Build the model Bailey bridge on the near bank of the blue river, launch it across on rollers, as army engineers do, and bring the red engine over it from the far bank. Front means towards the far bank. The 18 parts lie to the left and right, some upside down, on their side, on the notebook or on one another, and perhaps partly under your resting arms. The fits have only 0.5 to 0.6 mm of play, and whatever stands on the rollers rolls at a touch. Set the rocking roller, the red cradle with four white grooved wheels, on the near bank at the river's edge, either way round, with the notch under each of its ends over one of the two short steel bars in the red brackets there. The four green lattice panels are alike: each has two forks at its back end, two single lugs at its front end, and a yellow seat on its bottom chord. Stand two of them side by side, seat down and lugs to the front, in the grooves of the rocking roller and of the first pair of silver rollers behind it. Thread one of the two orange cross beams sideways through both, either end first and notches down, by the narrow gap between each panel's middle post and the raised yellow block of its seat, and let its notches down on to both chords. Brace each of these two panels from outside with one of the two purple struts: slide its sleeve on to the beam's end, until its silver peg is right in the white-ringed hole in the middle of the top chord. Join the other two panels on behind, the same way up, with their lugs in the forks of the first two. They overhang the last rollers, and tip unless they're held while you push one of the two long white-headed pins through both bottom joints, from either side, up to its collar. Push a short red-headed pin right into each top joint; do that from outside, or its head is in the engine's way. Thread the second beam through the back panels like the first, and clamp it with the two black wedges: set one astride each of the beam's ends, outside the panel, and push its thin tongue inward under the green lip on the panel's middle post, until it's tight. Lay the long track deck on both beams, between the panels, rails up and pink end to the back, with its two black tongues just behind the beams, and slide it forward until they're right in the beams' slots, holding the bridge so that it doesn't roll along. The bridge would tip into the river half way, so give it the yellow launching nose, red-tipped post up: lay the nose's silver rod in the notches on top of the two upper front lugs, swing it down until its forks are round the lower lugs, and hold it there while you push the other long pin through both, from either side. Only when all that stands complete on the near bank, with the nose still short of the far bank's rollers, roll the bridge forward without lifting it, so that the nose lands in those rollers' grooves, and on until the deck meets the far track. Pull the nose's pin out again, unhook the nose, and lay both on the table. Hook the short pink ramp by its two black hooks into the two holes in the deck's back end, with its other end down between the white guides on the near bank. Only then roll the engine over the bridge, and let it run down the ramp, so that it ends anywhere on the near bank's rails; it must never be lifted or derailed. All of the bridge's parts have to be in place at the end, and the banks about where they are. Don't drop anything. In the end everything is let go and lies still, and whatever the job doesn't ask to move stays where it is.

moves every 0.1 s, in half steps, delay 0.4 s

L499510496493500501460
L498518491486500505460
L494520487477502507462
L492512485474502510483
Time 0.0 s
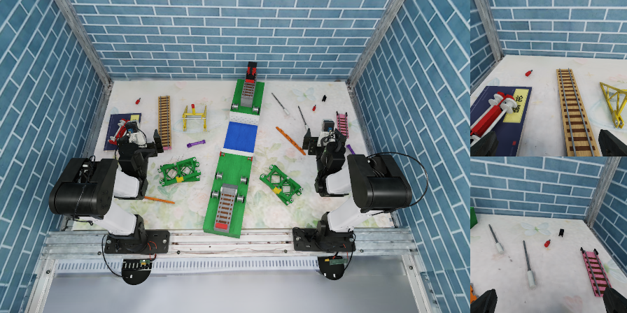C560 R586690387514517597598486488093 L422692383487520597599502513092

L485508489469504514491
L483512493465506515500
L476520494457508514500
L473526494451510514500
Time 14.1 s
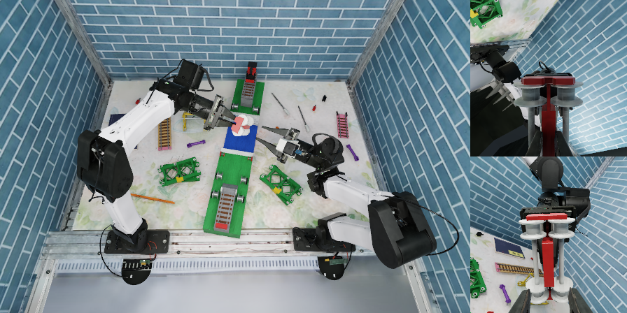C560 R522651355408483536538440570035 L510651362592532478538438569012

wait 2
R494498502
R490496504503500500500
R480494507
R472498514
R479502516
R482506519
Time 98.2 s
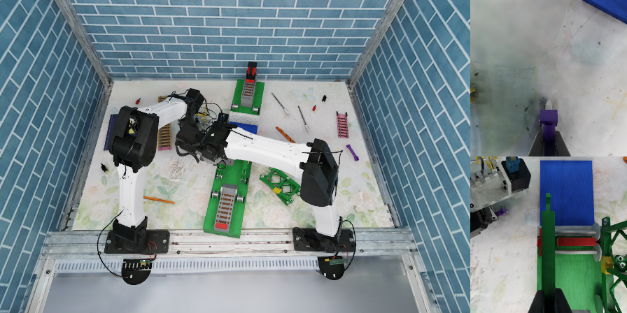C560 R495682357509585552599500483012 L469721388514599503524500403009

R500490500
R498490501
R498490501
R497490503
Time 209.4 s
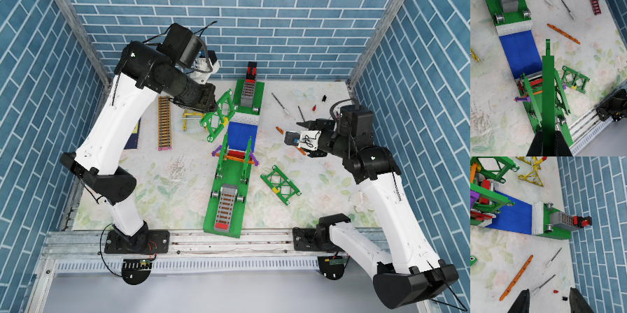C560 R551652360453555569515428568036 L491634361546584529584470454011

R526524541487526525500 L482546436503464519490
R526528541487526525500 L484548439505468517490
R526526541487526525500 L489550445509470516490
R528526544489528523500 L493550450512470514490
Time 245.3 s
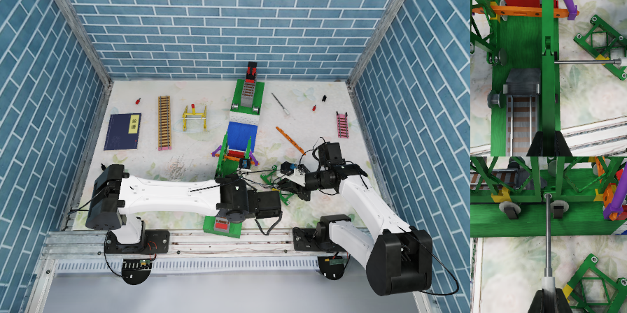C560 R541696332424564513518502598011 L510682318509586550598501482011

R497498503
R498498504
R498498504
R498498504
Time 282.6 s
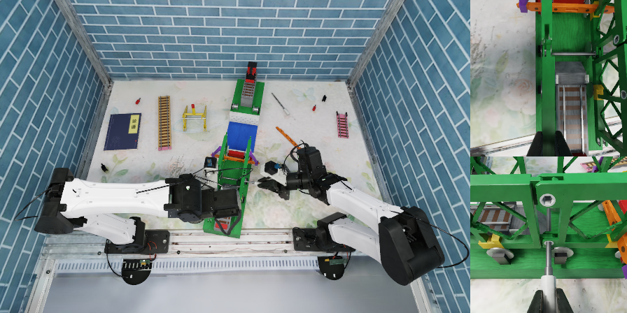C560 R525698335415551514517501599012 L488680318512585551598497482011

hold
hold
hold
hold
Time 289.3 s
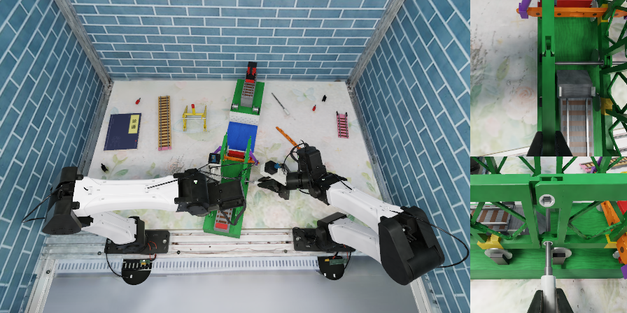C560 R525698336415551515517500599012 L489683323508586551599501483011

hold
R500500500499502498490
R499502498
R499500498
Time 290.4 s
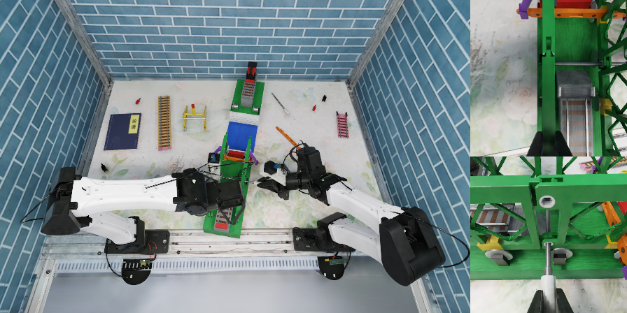C560 R525698335416552515518501598012 L489683323509586551598500483011

hold
hold
hold
hold
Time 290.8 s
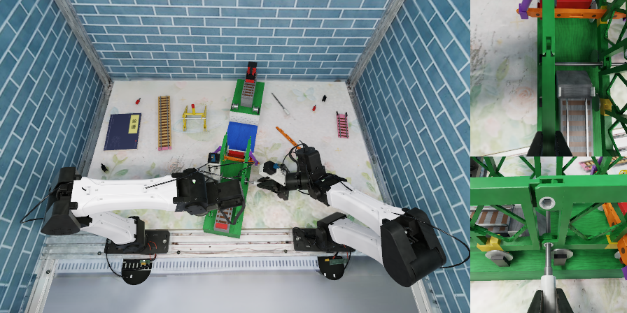C560 R525698335416552515518501598012 L489683323509586551598500483011

hold
hold
hold
hold
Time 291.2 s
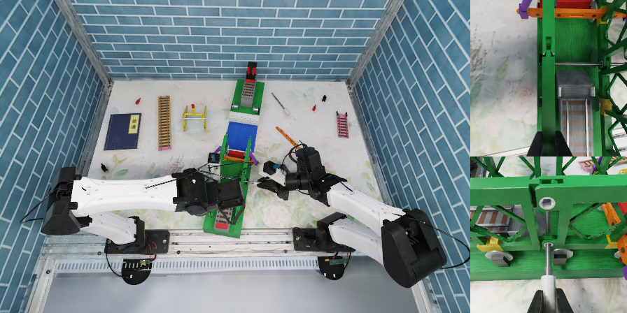C560 R525698335416552516519501598012 L489683323509586551598500483011

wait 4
R498496504503500500490
R495496504
R494496502
R493498501501502502490
R491498502
R491498502
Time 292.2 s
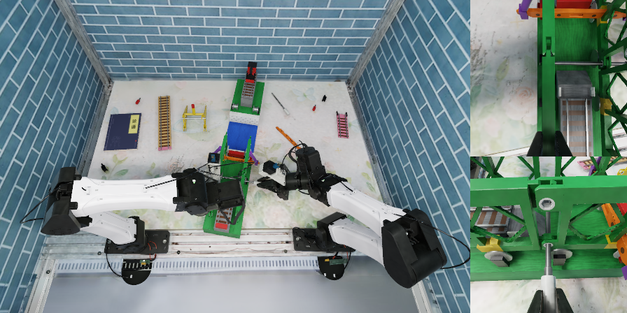C560 R525698335417553516519501598012 L489683323509586551598500483011

R491498502
R493498504
R493500504
R494500502
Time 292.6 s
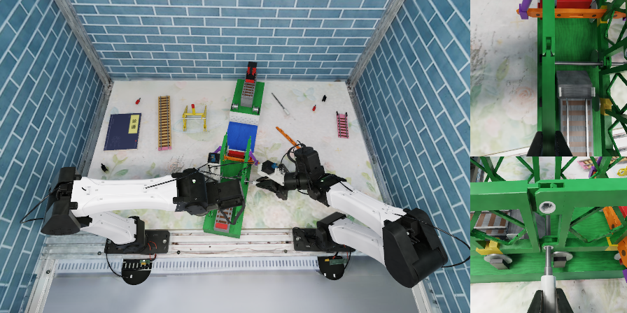C560 R524698335417553516520501598012 L489683323509586551598500483011

R494502502
R496502501
R496502501
hold
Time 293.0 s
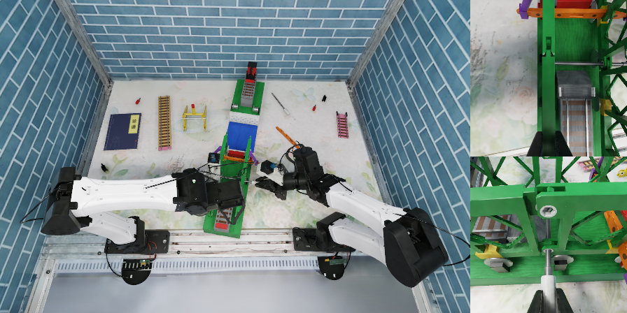C560 R523697335417553517520501598012 L489683323509586551598500483011

hold
hold
hold
hold
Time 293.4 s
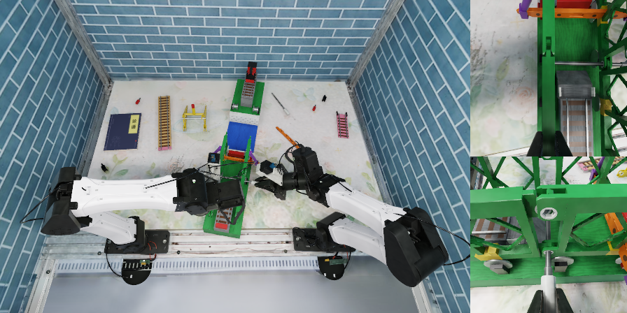C560 R523697335417553517520500598012 L489683323509586551598500483011

hold
hold
hold
hold
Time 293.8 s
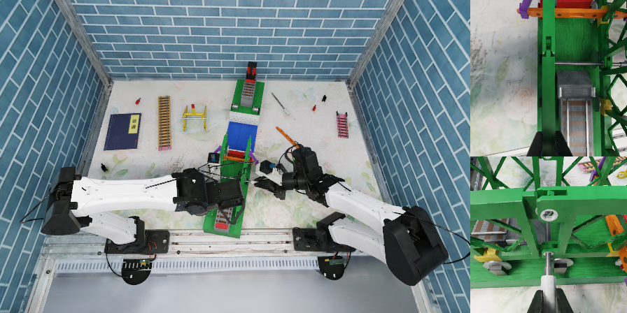C560 R522698336417553517520500598012 L489683323509586551599500483011

R498500501
R497498503
R494498502
R493498504
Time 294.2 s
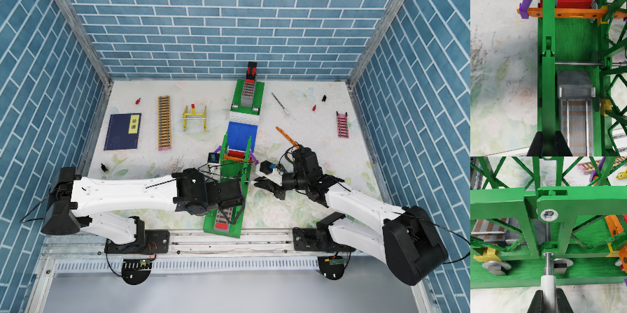C560 R522698336417552518520500598012 L489683323509586551599500483011

R490498504
R488498505
R488496505
R488496505500502500490
R490496504
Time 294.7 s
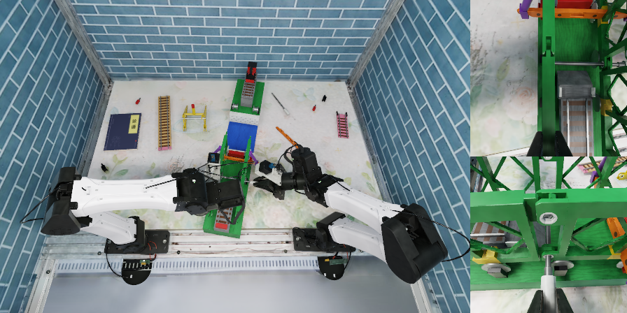C560 R522698336416552517520500598012 L489683323509586551599500483011

R491498502
R496498501
R497498503
hold
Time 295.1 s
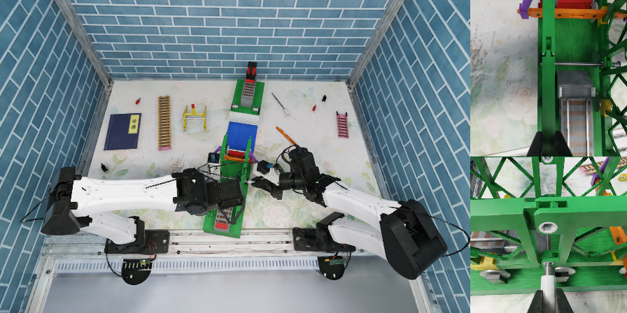C560 R520698336416552517520500598012 L489683323509586551599500483011

hold
hold
hold
hold
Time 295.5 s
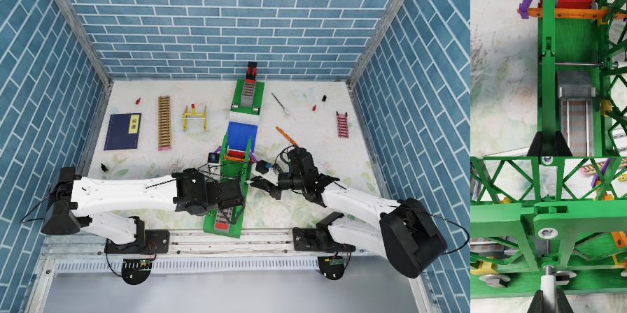C560 R519698336416551517521501598012 L489683323509586551599500483011

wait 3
R501498502
R503500503 L502500499
R503500503500500500520 L502500499500502500520
R503500503500500500520 L502500499500500500520
R501500502500500500517 L500500500500500500516
hold
R503504500
R503504500
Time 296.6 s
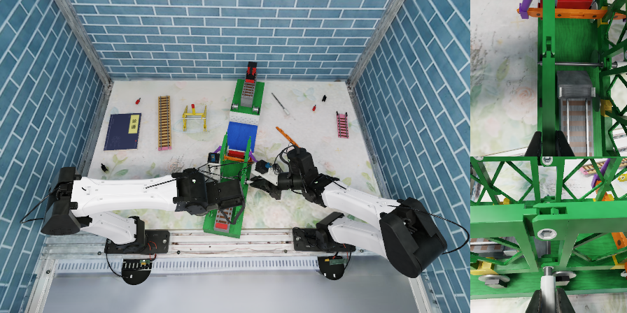C560 R519698336416552518521500598023 L489683323509586551599500483022

R502502499
hold
hold
hold
R503502495 L496498498
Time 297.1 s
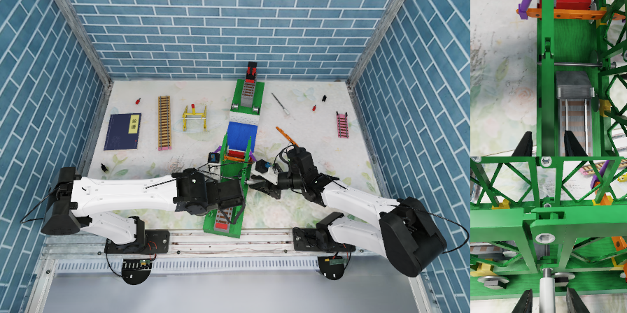C560 R519698336416552518521500598031 L489683323509586551599500483030

R505504490496498498500 L493498498500500503500
R512502487 L491490492
R518500484493498498500 L488484489500500506500
R532492482493498498500 L487464479
R541488477492498497500 L488446471500498503500
R551476482490502495505 L484432479496498501507
R553468485490506495505 L476428491491498502507
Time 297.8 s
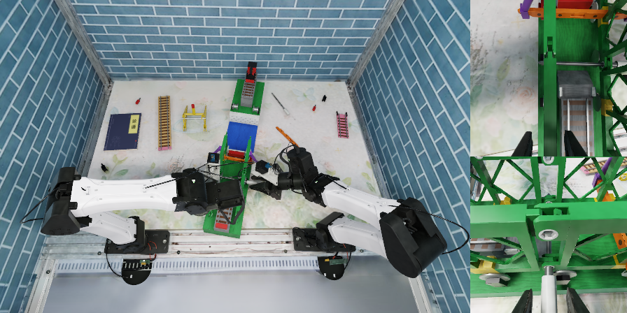C560 R520698336416552517520500598031 L489683322508586551598501483030

R553468496488516492500 L462440523489496502500
R549474505484522490500 L450456546484498500500
R537486502481520490500 L453476544486500502500
R537496518482522489500 L457486543487506501500
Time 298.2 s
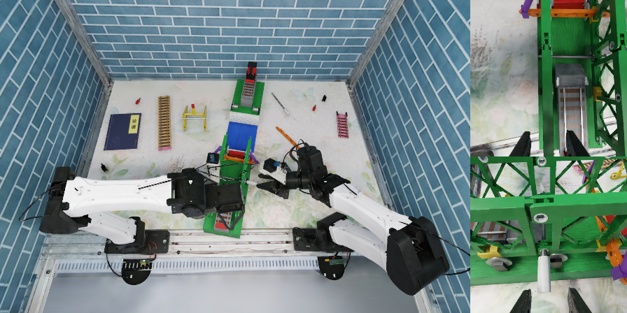C560 R526694336417552520524500597034 L489675319509586550598500481034

R539502530482526489500 L463492546489510499500
R545500543485532489500 L459496557489510499500
R546498553486534491500 L456502562490512498500
R547502557486536491500 L462510560492516497500
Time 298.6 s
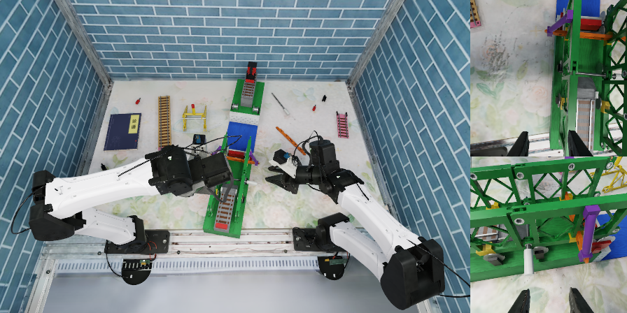C560 R532687339420554527533501594036 L481668327508588546599498488036

R547502560488536492500 L466512559493516495500
R548504561488536492500 L469510562496516493500
R548504564488538492500 L473510566498518491500
R549504569489538494500 L470510569498518491500
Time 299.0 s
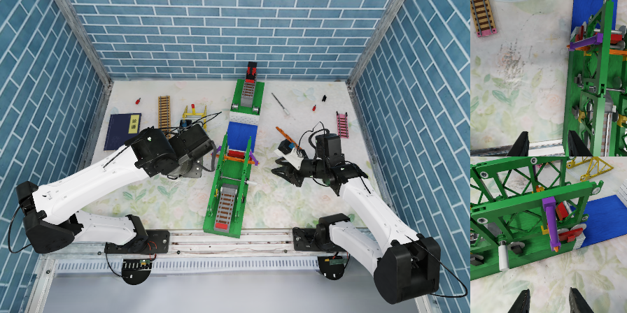C560 R538686347427559535546504589036 L471667337506590543600498491036

R536502551493530495500 L490506549501518492500
R538502552496530495500 L491510550501518492500
R540502558496532495500 L488516559501516492500
R548502573493536495500 L471520573501512492500
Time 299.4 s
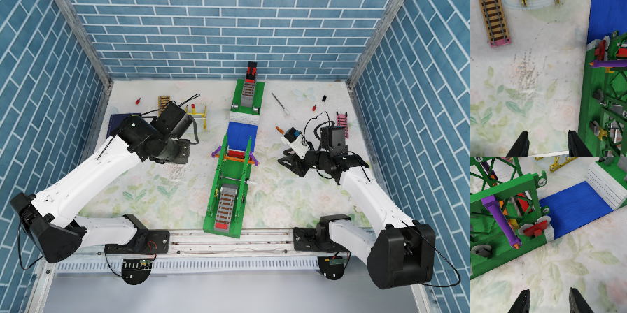C560 R545686356436564543560506580036 L461669347507591540600496491036

R539502559496530495500 L483516560499510493500
R540502558497530497500 L488516559503514492500
R541504559497532497500 L483514565505514490500
R549506571496538495500 L471514579506512489500
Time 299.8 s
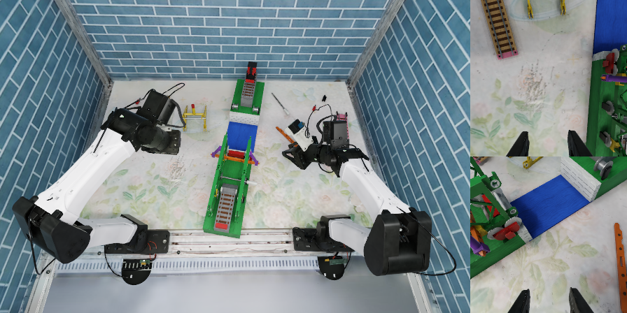C560 R550688364444567548570507571036 L455670355510591540599494490036

R540502558497530497500 L480510565506510492500
R541502559499532498500 L487506567508512491500
R545504564499534498500 L484500575512512489500
R549508574497538497500 L471502589514510488500
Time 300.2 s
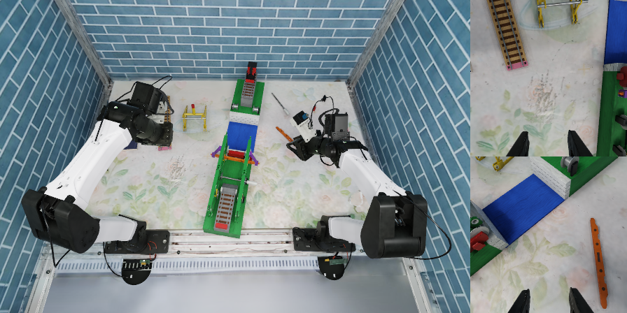C560 R556689372452570553579508561036 L448673364511591539599492489036

R540504558497532497500 L479502574513508491500
R543504558500532497500 L482502574513512491500
R547504563500536497500 L479500579515512492500
R553510573499540496500 L468504591516510491500
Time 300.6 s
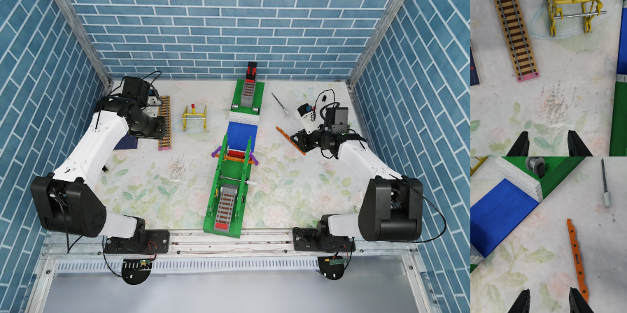C560 R561691381460571557586508550036 L442676372513592538599491489036

R542508557500532497500 L475502575515508492500
R544506557500534497500 L478504572515510492500
R547508560502536499500 L476502579518510493500
R553510573500540497500 L467508593519510491500
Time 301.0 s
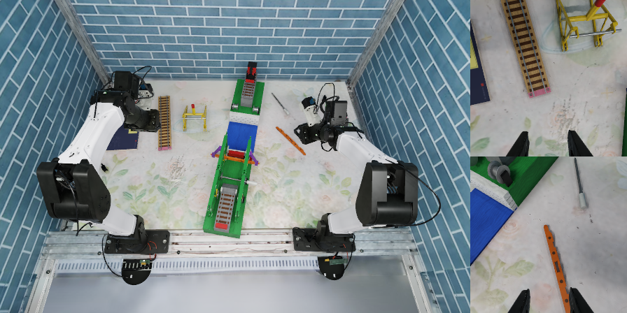C560 R566692389469573561592507539036 L436679380515591540599489488036

R545508554502534499500 L472506575516508494500
R545510554502534499500 L475506575516508494500
R547510557502536499500 L475504581519510494500
R552514572500540497500 L465508594520508493500
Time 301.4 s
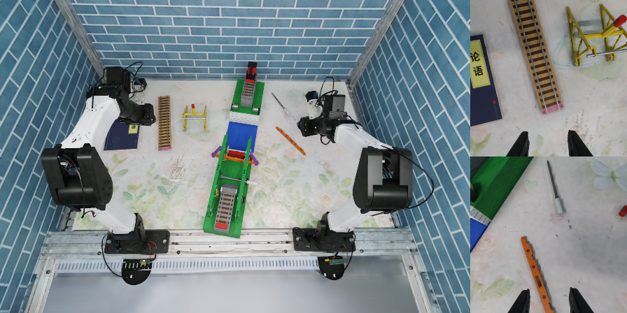C560 R571694398478574563596506526036 L429682389516589542599489487036

R545512554500534497500 L472510575516508494500
R545512548503534497500 L471512573517508495500
R549514550503538497500 L472510578520510496500
R554516565503542497500 L464512593523508496500
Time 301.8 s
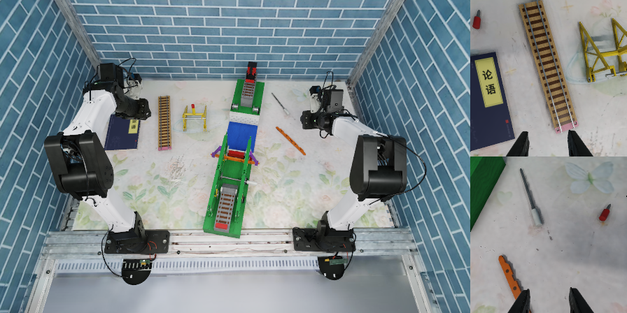C560 R576697406488575565599505513036 L423685398517587546598488486036

R543514550503534497500 L471510576519506497500
R541516544503534497500 L471514576520508499500
R543518543502536499500 L471514579523508499500
R543522555502540496500 L461518592526508499500
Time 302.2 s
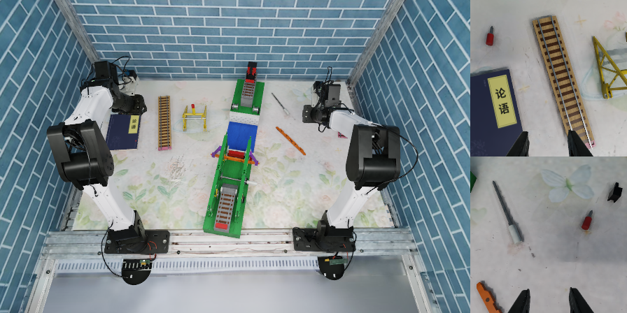C560 R580699414498575566600503500036 L417688407517585549598489485036

R534520539500532497500 L469516574520506499500
R532522530500532497500 L469518574521508500500
R534520526500532497500 L471518579523508502500
R534522536503534497500 L463522591527508503500
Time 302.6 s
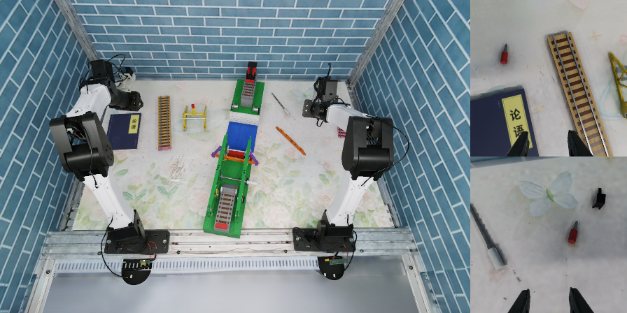C560 R585701422507575566599503487036 L411692415516583554598491485036

R532526530502534496500 L459532587525506505500
R527526522502530496500 L464534574524506503500
R522522516503526497500 L473526566522506504500
R513514512503522497500 L480514560522506504500
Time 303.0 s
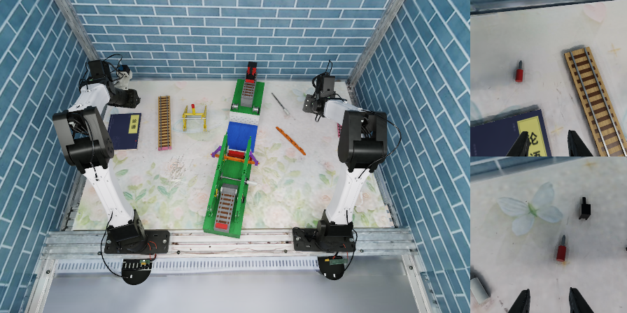C560 R589703429516574566597502474036 L405697424515580558598493484036

R509512511503518497500 L487510552521506503500
R506508510503514497500 L489510545520506504500
R505510506502512499500 L489514539517506504500
R504512505500512497500 L491518535515506502500
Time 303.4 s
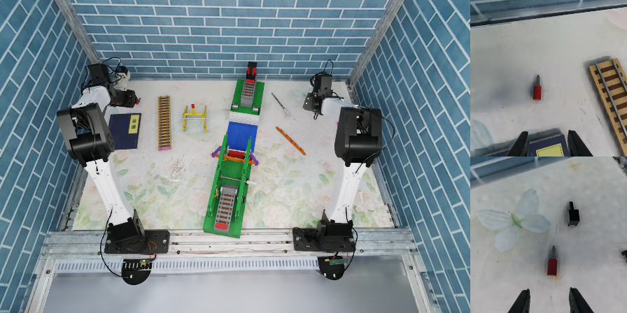C560 R593707432524573564593501464036 L399704432513577562599497484036

R504512505500512497500 L492520531513504502500
R504512502500510497500 L495522525511504501500
R503512500500508497500 L499524520508506501500
R504512499500508497500 L500526516507506499500
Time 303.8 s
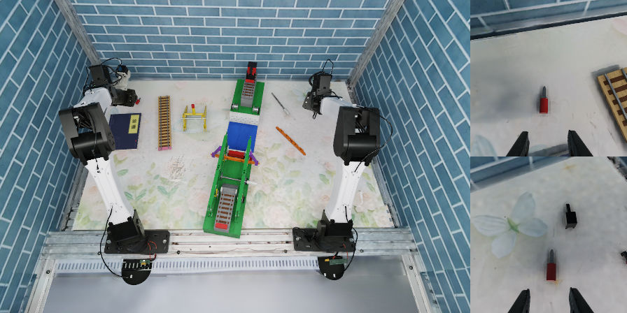C560 R593707433526572564592502461036 L398705436511574566599500483036

R504512499500508497500 L501528513504504499500
R503510500499506498500 L501528510
R503508500 L502526509
L502524509
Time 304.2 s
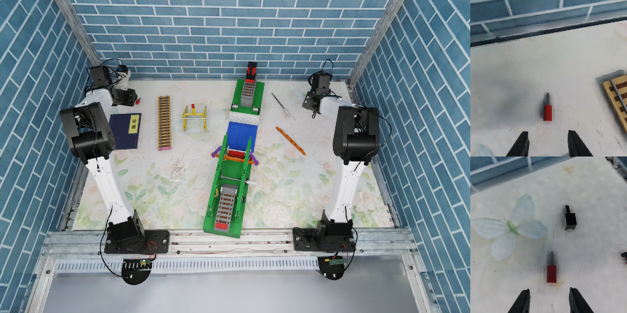C560 R593707434527572564591502459036 L397706438511572569598502483036

L502522509
R500496503 L502522509
R498496501 L504520507
L504512505
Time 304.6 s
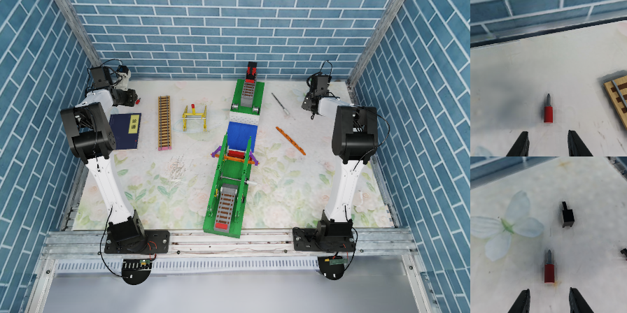C560 R594709433530572562590500457036 L397706438510572569598502483036

L503502503
L503494503
L501496502
hold
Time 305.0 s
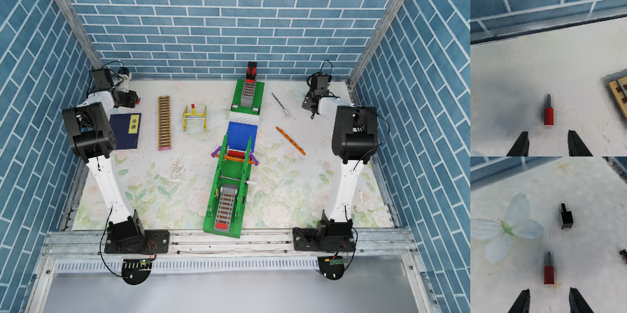C560 R594708434530572563590501456036 L397710439511572569598502482036

hold
hold
R503504503502500499500 L500502503
R507508508 L502508509502500499500
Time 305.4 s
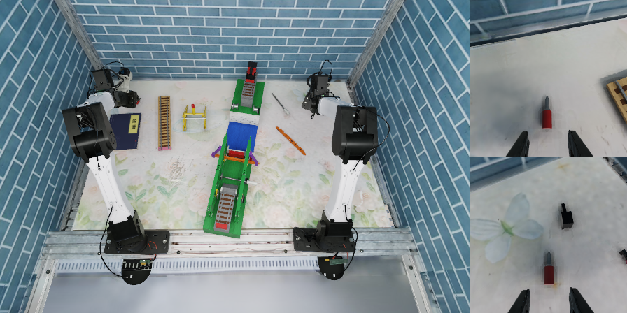C560 R594708434530572563590501456036 L398710439512571570598502481036

R509520513504500499500 L503522513
R510532515 L502532517
R512526514 L502526514
R511524512 L503518516
R511520512 L503506521
R509520513 L503502521507500502500
R509520511 L503504521
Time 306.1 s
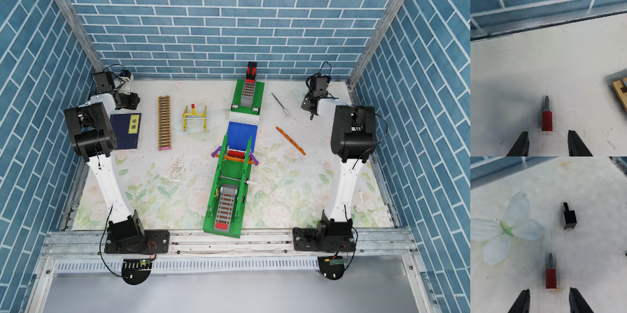C560 R594711435530572563590501456036 L398714439513571569598501481036

R509518511 L503504519
R509510511 L503502519
R509510511502500499500 L503500519
R511510512 L503498519
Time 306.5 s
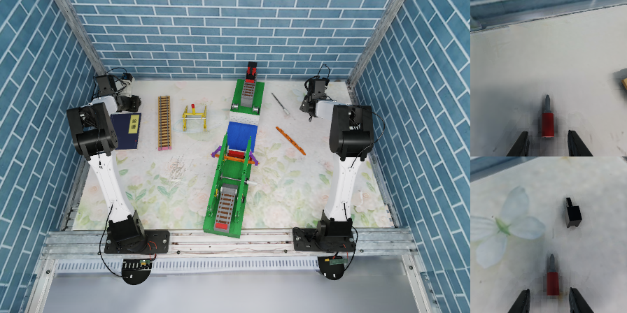C560 R594715436530572563590501456036 L398718440513571569598501481036

R511508509 L503496519503500500500
R510510505 L503494516
R510508502 L505492514
R511506504 L506494510
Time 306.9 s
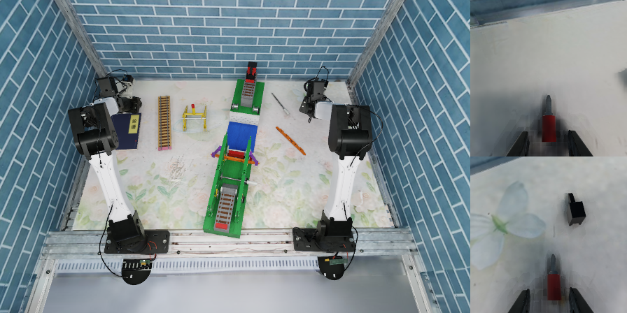C560 R594717437530572563590501456036 L397720441513571569598501481036

R510506502 L506494510
R510506502 L506494510
R511506501 L506494510
R510506502 L507494508
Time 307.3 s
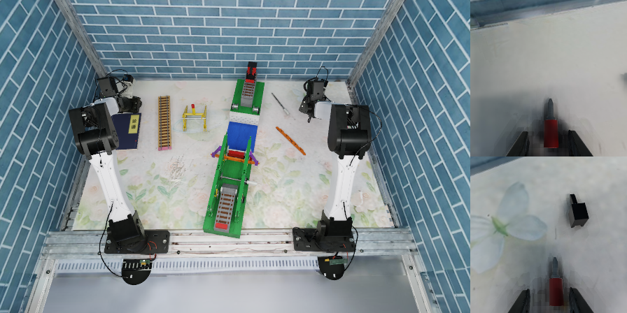C560 R594718437530571563590501456036 L397721442513571570598501481036

R510504502 L507496505
R510504499 L504498502
R506502500
hold
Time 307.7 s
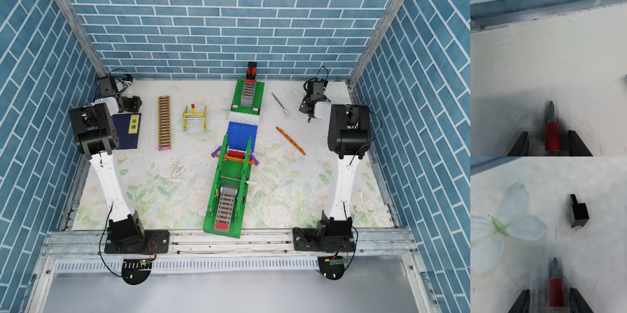C560 R594718437530571563590501456036 L397720442513570570598502481036

hold
L497502497
hold
R499500498498500501464 L499502498498500501464
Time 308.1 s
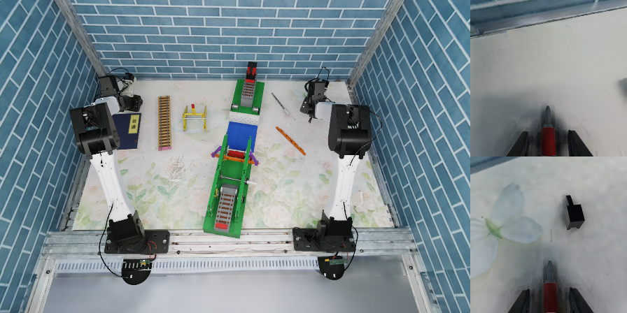C560 R595719438531571563590500456036 L398720443513570570598502480036

R499500498498500501464 L499502498498500501464
R499500498498500501486 L497500500500500500485
R499500498498500501490 L497500500501500502490
R499500498498500501490 L498500501501500502490
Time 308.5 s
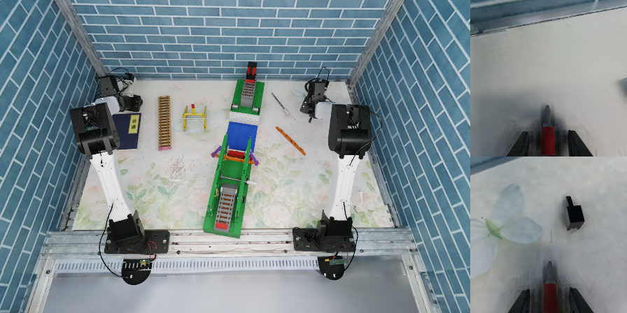C560 R595718438531571563590500456025 L398720443513570570598501480026

R499500498498500501490 L498500501501500502490
hold
hold
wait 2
R496494495 L496492495499500498490
